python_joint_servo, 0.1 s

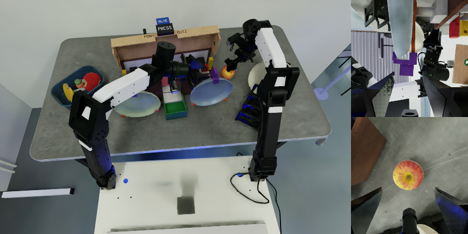R joints 0 131 129 -75 -10 -35, 498 -282 106, 20 16 -97, 58 -82 -2, 84. L joints -37 105 85 -4 42 -164, 346 -104 244, 13 -94 -32, 99 15 -2, 48. Camera -150 31 819, 47 -1 -88, -5 -100 -1
right.servo_j([-0.004, 2.293, 2.260, -1.307, -0.169, -0.608])
right.gripper.move(0.084)
left.servo_j([-0.651, 1.841, 1.476, -0.065, 0.726, -2.854])
left.gripper.move(0.048)

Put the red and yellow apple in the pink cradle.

right.servo_j([0.001, 2.267, 2.227, -1.280, -0.154, -0.573])
right.gripper.move(0.086)
left.servo_j([-0.636, 1.810, 1.459, -0.080, 0.744, -2.829])
